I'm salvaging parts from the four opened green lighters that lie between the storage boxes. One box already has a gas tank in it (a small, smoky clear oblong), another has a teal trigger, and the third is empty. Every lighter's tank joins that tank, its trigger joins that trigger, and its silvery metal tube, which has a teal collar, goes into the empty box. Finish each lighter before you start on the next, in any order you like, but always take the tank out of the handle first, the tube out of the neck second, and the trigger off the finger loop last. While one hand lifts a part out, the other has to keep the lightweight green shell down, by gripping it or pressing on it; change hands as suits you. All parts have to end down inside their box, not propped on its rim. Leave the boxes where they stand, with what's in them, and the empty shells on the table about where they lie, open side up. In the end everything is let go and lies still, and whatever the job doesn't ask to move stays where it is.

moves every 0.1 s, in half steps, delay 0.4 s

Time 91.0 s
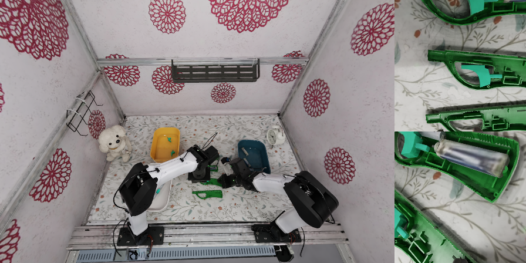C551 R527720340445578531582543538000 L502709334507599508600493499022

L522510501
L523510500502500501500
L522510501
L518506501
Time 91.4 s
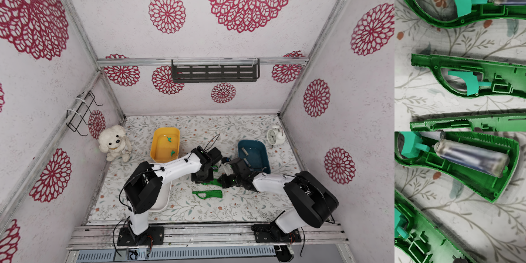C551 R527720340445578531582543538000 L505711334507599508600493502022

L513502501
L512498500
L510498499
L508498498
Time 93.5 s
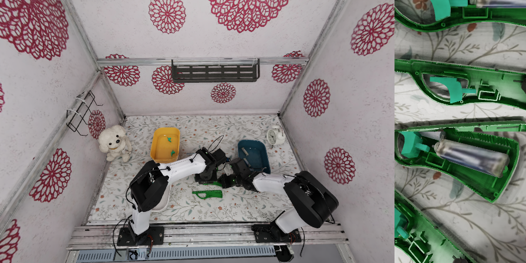C551 R527720340445578531582543538000 L509713334505599509600495502022

L495522513
L495518513
L494516510
L490512508
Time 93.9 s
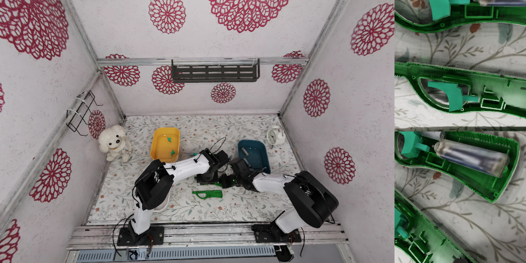C551 R527720340445578531582543538000 L509716334501600508600499503022

L491510507
L490510506
L490510506
L490508506
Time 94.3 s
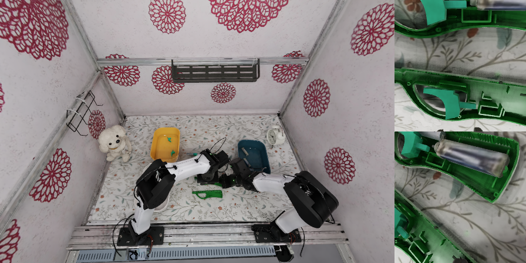C551 R527720340445578531582543538000 L510717335501600508600498503022

L494512503
L499514502
L500518500
L500516500
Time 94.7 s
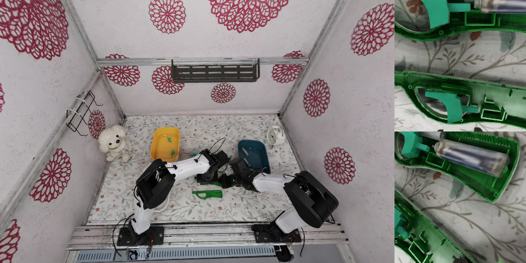C551 R527720340445578531582543538000 L509718336501600508600499504022

L500514500
L502510501
L502506501
L502504501
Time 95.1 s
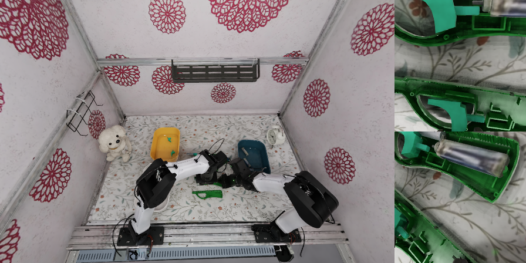C551 R527720340445578531582543538000 L508720336501600508600499504022

hold
hold
hold
hold
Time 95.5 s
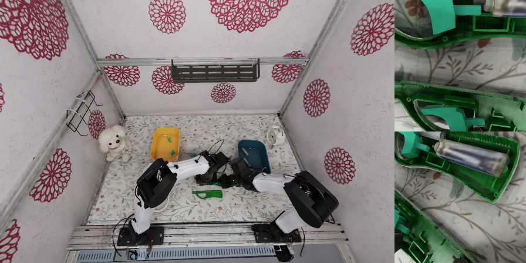C551 R527720340445578531582543538000 L508721336501600509600499504022

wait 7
L499502497500500500477
L499502497500500500477
L505502499499500497489
L505502499499500497489
L505502499499500497489
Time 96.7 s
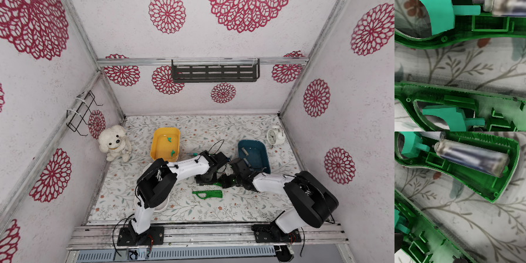C551 R527720340445578531582543538000 L507721336499600509600500504012

L505496499
L505492499
L505480499
R502504501 L505468499
L505444499
L507420500
L505424499
L497440494
L490456489
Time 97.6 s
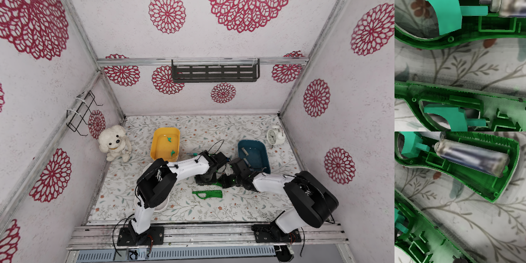C551 R527720340445578531582543538000 L508720336500600508600500504012

L492460490
L497460494
L499460495
L499462497
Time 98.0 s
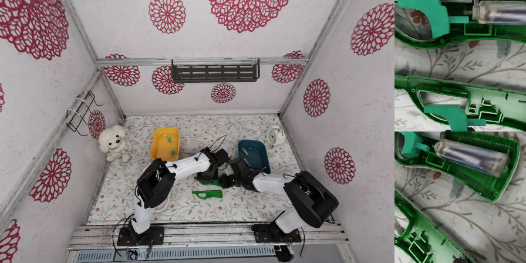C551 R527720340445578531582543538000 L509716337500600508600500504012

L501468498
L501482498
hold
L500506500
